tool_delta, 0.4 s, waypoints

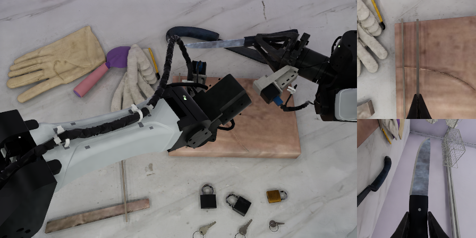R 185 578 470, -84 5 55, -14 -98 -12, 26. L 34 646 323, 0 84 54, 99 6 -10, 2. Camera 723, 2 90 44, 100 -2 0

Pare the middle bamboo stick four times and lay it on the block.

R500500500500500500474 L505501520501519490498
